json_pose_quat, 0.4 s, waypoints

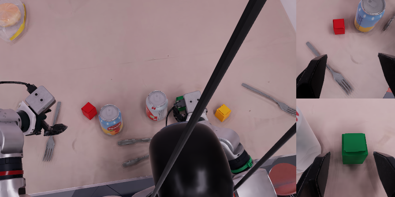R 325 -108 38, 85 8 -53, 9 -100 0, 56. L 298 254 156, 34 -54 -77, -83 -55 2, 66. Camera -105 94 906, 48 -10 -87, -20 -98 0
{"right": {"position": [0.325, -0.108, 0.038], "rotation": [0.022, -0.873, -0.039, -0.485], "gripper": 0.056}, "left": {"position": [0.298, 0.254, 0.156], "rotation": [0.168, 0.831, -0.441, 0.294], "gripper": 0.066}}

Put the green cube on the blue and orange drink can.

{"right": {"position": [0.337, -0.109, 0.027], "rotation": [0.018, -0.871, -0.041, -0.490]}, "left": {"rotation": [0.169, 0.831, -0.441, 0.295]}}
